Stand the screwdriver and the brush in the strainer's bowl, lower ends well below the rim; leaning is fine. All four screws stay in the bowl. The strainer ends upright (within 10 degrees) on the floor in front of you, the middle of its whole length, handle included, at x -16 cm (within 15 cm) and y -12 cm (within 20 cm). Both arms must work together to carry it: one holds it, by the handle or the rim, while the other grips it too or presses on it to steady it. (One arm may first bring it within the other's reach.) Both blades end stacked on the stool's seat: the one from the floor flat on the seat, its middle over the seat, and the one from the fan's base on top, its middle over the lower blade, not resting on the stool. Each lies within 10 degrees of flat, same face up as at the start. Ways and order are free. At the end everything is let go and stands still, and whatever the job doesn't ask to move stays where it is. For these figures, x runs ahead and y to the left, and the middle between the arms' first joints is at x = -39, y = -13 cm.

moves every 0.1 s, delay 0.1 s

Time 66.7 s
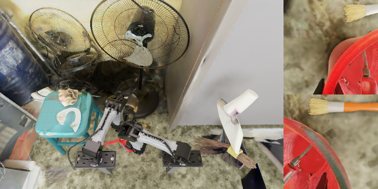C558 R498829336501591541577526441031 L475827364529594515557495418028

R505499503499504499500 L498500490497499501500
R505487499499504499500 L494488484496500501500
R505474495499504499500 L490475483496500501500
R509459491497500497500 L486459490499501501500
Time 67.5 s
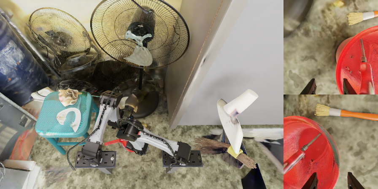C558 R503814332502592538585519450046 L469813369530593522555502416041

R547494505481454486500 L466508580548534521500
R536502505483449491500 L467519571547535530500
R526507507484446496500 L467524560545533536500
R522513508488445500500 L473523544537526534500
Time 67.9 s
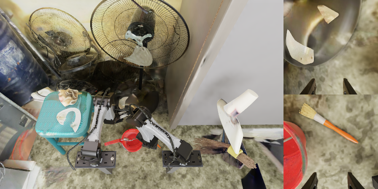C558 R519811335506597525599498485046 L459816397527578556526550418041

R526519504489445500500 L478521534531519529500
R527524501492445501500 L486514515519512521500
R523525504495445503500 L492509502510506513500
R515525507499450505500 L495505493503503508500
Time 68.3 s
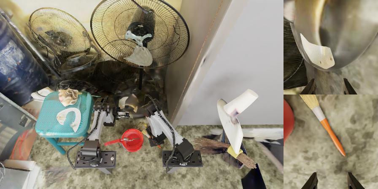C558 R529817339499599517595495532046 L453822410522565573495576435041

R510524507501456506500 L496504493501500505500
R502519503501467506500 L496505491500499503500
R498514500500477506500 L496506490
R495507498499487506500 L497506490
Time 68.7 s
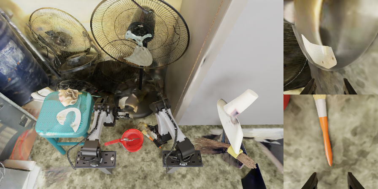C558 R535824342493598517578495562046 L453822411521563574490577437041

R495504496498493506500 L497506490
R497502494497498505500 L497507489
R498502493496500505500 L497507489
R499503493495501505500 L497507489
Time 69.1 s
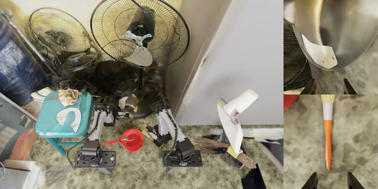C558 R534825343490598518568494573046 L453821411521563575490577437041

R499503492495502505500 L497507489
R499503492495503505500 L497507489
R499503491495503504500 L497507489
R499503492495503504500 L498506490
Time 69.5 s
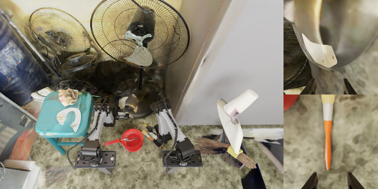C558 R534825344489598518568494573046 L452822410520563575490578438041

R499503491495503504500 L499504493
R499503492495503504500 L500502496
R499503491495503504500 L500501497
R499503492495503504500 L500502497
R499503492495503504500 L500502497
R500503491495503504500 L500502497
R500503491495503504500 L501502497
R499502491495503504500 L501502497
R499503491495503504500 L500502497
R499502491495503504500 L500502497
R500503491495503504500 L500502497
R500503491495503504500 L501502496
R500503491495503504500 L500502497
R499502491495503504500 L500502497
R499503491495503504500 L500501497
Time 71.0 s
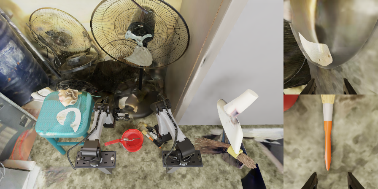C558 R534825344489598518568494573046 L452823409519564575490577437041

R499502492495503504500 L500501497
R500502492495503504500 L500501497
R500502492496503503500
R500502492496503503500
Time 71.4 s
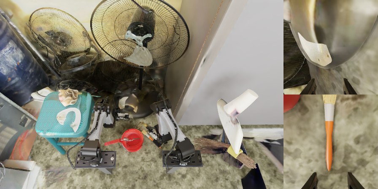C558 R533825344488598518568495573046 L452823409519564574490577437041

R500502492496502503500
R500502493496502503500
R500502493496503503500
R500502493496503503500
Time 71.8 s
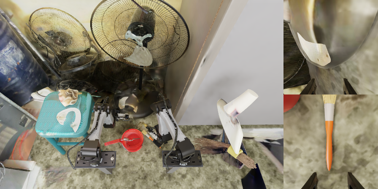C558 R533825343488598518568495573046 L452823408519564574490576436041

R500502493496503503500
R501515492495503503500 L503504506500500500494
R502527491494503504500 L507509511500500500494
R503537490494502503500 L509513514
R503538488494502503500 L510515513
R500533491495501502500 L508516507
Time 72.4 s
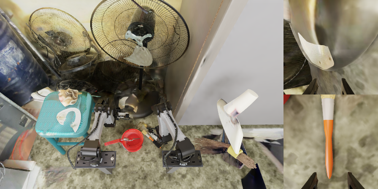C558 R534833343487598517570497572046 L453825412519562576490578438036

R498528495496500501500 L505517504497500500500
R497521498497500501500 L503516502496500500500
R497516498497500501500 L503514502497500500500
R499510495496501501500 L504509505
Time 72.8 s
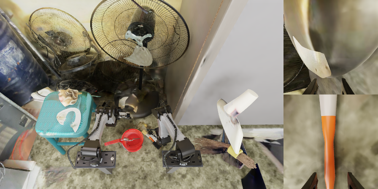C558 R534842344486598516570498572046 L454829414519563576490578438036

R500506492496501501500 L505505509
R500503492496501501500 L506503511
R500502492497501501500 L507502512
R500501493497501501500 L506503509
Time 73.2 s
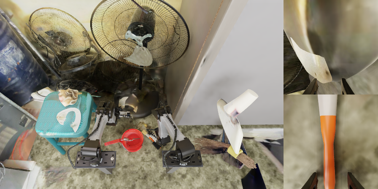C558 R534844344486598516570498572046 L454830417519563576489578438036

R500501494497501501500 L505505507497500500500
R500501494497501501500 L504506503497500500500
R500501494497501501500 L503505501497500499500
R500501494497501501500 L503504499
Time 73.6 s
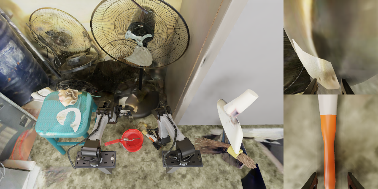C558 R534844343486598515570498572046 L455830420518563576489578438036

R500501494497501501500 L503504499
R499501495 L503503500
R499501496 L504502500
R499501497 L504502500
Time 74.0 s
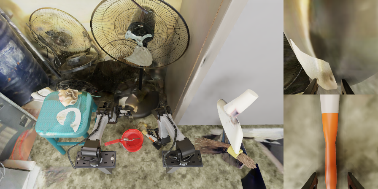C558 R534844343486598514570499572046 L455830419518564575490577437036

R500500499 L504501501
R500500499 L504501501
R500502499500501501494 L504501501499501500494
R499503499500501501494 L504501501499501500494
R499503499500501501488 L503501501499501500488
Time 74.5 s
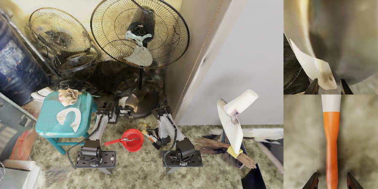C558 R534844342486598514570500572044 L455830419518564575490577437034

R499502499499501501488 L503501501499501500488
R500502499499501501488 L504501501499501500488
R500502499499501500488 L504501501499501500488
R500500499499500500488 L503501501499501500489
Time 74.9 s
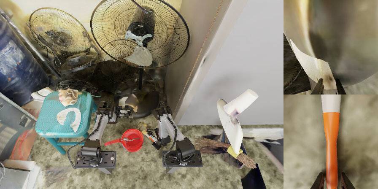C558 R534844343486598514570500572025 L455830420518563575490577437019

R500500499499500500488 L503504499498501500490
R500500499499501500490 L503507496496501500491
R500500499499501500491 L503508495495501500494
R500500499499501500494 L503510493494501500494
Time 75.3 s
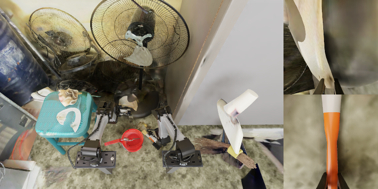C558 R534844343486598514570500572016 L455828421519560578490580441015

R500500499499501500494 L503511493494501500504
R500500499499501500504 L503511493494501500500
L503510493494501500500
R500486499 L503500499496501500500
R500473499 L504488505499501499500
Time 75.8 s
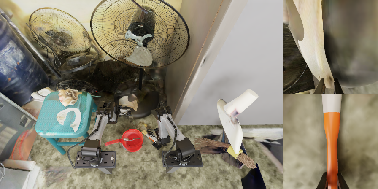C558 R534844343486598514570500572016 L455828421519560578490580441015

R498453508501504499500 L505480508501501499500
R492441527505506498500 L505473512503501498500
R479429554513499493500 L506469514505501498500
R472424567519491487500 L506464516508501497504
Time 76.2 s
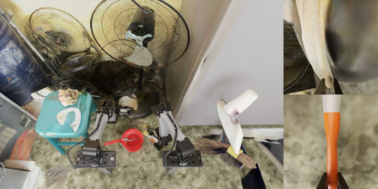C558 R535831339489599509571502570016 L455825421519559578491580441013

R465423565522475478500 L507456520511501496500
R465426555522464471500 L509449525513501496504
R470433541520456463500 L509442524512501496500
R476438531519452458500 L509436523510502497504
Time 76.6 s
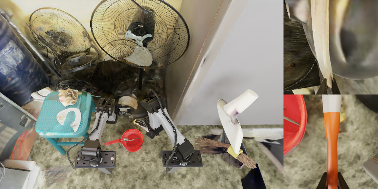C558 R519808358498596529548475584016 L455818421519555581492583445008

R480441526517450453500 L508432521509502497500
R479440527517449451500 L508430521508502497504
R477440528516450448500 L507442519508502497504
R474439530516451447500 L507454517507502497500
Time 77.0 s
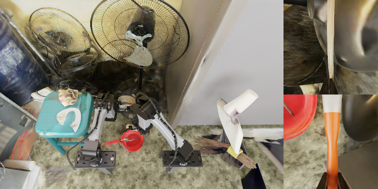C558 R510794362513588545495455589016 L455807422519554582492584447004

R476446526514454443500 L507468516507502498500
R480452521512457440500 L506477513505502498500
R484464516509461437500 L506479513505502498500
R489475511508464435500 L506479513505502498500
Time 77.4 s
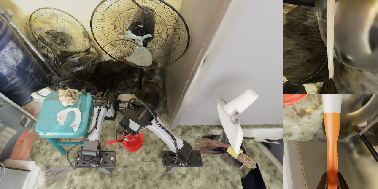C558 R497780369524570567429465561016 L455801422519553583492585448004

R498500502506474445500 L506480512505502498500
R508521493504482455500 L505480513505502498500
R512532489503490470500 L505480513505502498500
R509534489504495481500 L505481512505502498500
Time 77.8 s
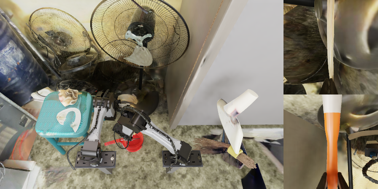C558 R493784368532554578407501537017 L455802422519553583492585447004

R504529491505498489500 L505482512505501498500
R501526493506499494500 L505482511505501498500
R501520494506500496500 L504483511505501498500
R503517495506500496500 L504484510505501498500
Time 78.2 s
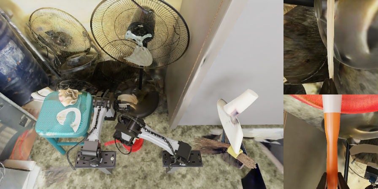C558 R495797364534551579406511534017 L455802422519553582492584447004

R503513496504501497500 L504484510505501498500
R502513495 L504485509505501498500
R501510495 L504486509504501498500
R500508496 L504486509504501498500
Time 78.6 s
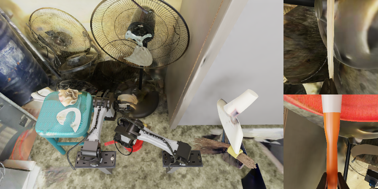C558 R496800364537545581407514534016 L455802422519553583492585447004

R499507496 L504486509504501498500
R499507496499500503500 L504486510504501498500
R499507496499500503500 L504486510504501498500
R499507496 L504486510504501498500
R499507496 L504486510504501498500
R498507496 L504486510504501498500
R499507497500500503524 L504486509504501498500
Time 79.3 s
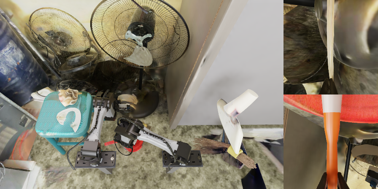C558 R496800364537545581407514535016 L455802422519553583492585448004

R499506497499500503524 L504486509504501498500
R499503499500500501516 L503488508504501499500
R499497502 L503488508503501499500
R496488496502500498500 L503483501496497498500
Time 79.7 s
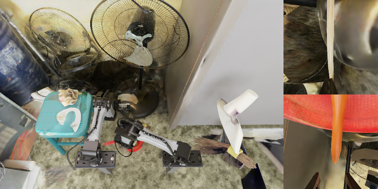C558 R495803362535549580407511535039 L455801422519552583493586449004

R494482489503499498500 L503478494490492497500
R490474481502499497500 L503465481481484497500
R488466477502500497500 L503454474477478497500
R505451485494511497500 L500446464475472499500
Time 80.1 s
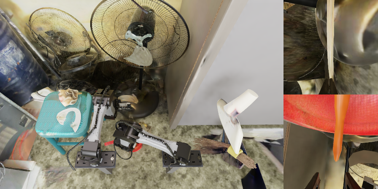C558 R495803357534549580406511533039 L457794417515561578499578438004

R524440493486522498500 L495445456475468501500
R551431496483527494500 L489446446476465504500
R572430495482528490500 L485447438476463507500
R586434488483523485500 L482444434480463509500
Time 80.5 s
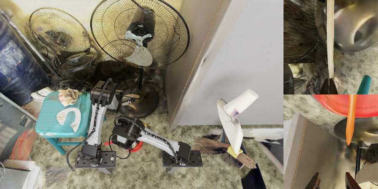C558 R498791353544558569412514545039 L460774409501574568516567427004

R589438483483519483500 L480440433483463510500
R585438482486517484500 L475436430489463511500
R581436485488516486500 L472434428493463512500
R578435485491515487500 L467432427499462513500
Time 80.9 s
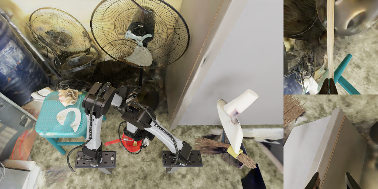C558 R529772348568560542430534563039 L462749392478581555540558429004

R579435484492514487500 L464429428505460513500
R579435482494513486500 L454428429515457513500
R579435481495512484500 L446427430523455514500
R575436482498511483500 L428436430528457523500
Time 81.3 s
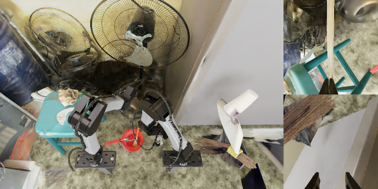C558 R554756342579557522449542575039 L458725375458575551560565454004

R571437483500509482500 L416442432531459531500
R559444486501506482500 L404458431525464539500
R548450489501503483500 L402465432519469542500
R530464496499499486500 L406475434508474543500
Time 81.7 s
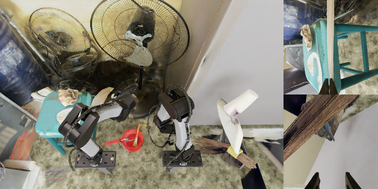C558 R575742335587549508468543585039 L439714356426552544557582498004

R518473500497496489500 L405483430496475545500
R510480502495495491500 L427492442488483539500
R508482501495495492500 L453495460487493530500
R507483501495495492500 L476496483490501520500
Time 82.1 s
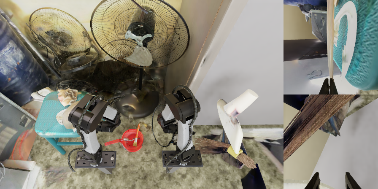C558 R579739334589545508471543586039 L412716333403521514523597507004

R507483501495496492500 L487498494492504513500
R507483501495496493500 L494498502495505509500
R507484501495496493500 L496499503495505507500
R507484501496496493500 L498499502494505506500
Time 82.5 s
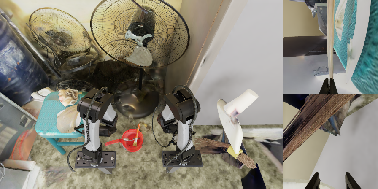C558 R579738334589545508471543585039 L408719329401513511513599505004

R507484501496496493500 L498499502493505506500
R507484501496496493500 L498499502492505506500
R507484501496496493500 L498499502491505506500
R507484501496496493500 L498497502492505506500
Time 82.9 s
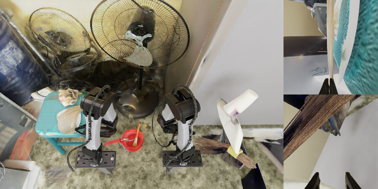C558 R579738334589545508471543585039 L408722329401513511513599506004

R506486501496496494500 L498495502491505506500
R505489500497497495500 L498492501490505507500
R503494499497498497500 L498491501490504507500
R502496499 L498491501490504506500
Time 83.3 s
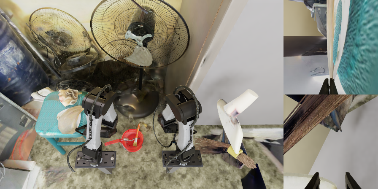C558 R580735335591541510470546584039 L408724330402512512513599507004

R501497499 L498490501490504506500
R501498499 L498490501490504506500
R501498499 L498490501490504506500
R501498499 L498490501490504506500
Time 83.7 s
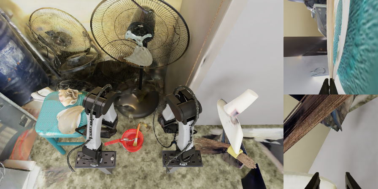C558 R580735335591540509470547583039 L408724330401512512513599507004

R501498499 L498490501490504506500
R501498499 L498490501490504506500
L498490501490503505500
L498491500491502505500
L499493499493501504500
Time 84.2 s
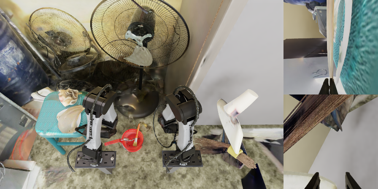C558 R580735335591540510470548583039 L408723330402510514511599504004

L499494499494501503500
L500495499495501502500
L500495499496501502500
L500495499496501502500
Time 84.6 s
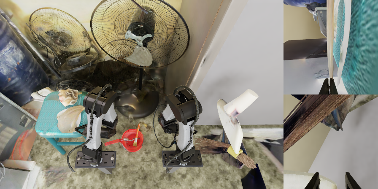C558 R580734334591540510470548583039 L408723330402509515510600502004

L500495499496500502500
L499495499496500502514
L499495498496500502511
L500495499497500501507
L500495498497500501500
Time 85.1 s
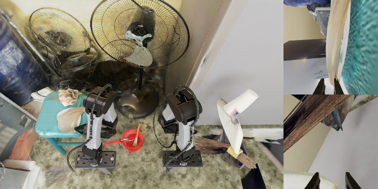C558 R580734334591540510470548583039 L408722330402509515509600501015

L504495497497500501500
L509495496497500501500
L514496495496499501500
L517496492496498501500
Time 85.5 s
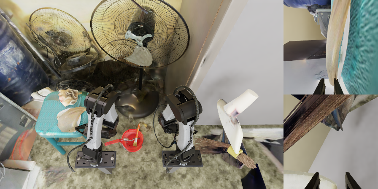C558 R580734334591540510470548583039 L409722331402509516509600502015

L520495488496496501500
L523494485496495502500
L529481485494492502500
L532469484493490503500
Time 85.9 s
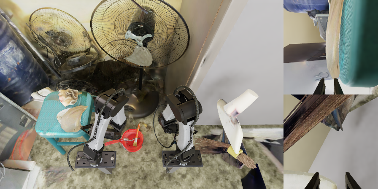C558 R580734334591540510470548583039 L416723332403510521510599501015

L527462481495491503500
L520460478497493504500
L508468479497493506500
L501476483496493506500
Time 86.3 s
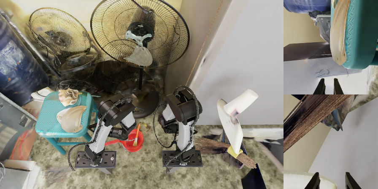C558 R580734334591540510470548583039 L427717331403512521513599501015

L498483487496493505500
L498486490497495504500
L498488492498495503500
L498489493498496503500
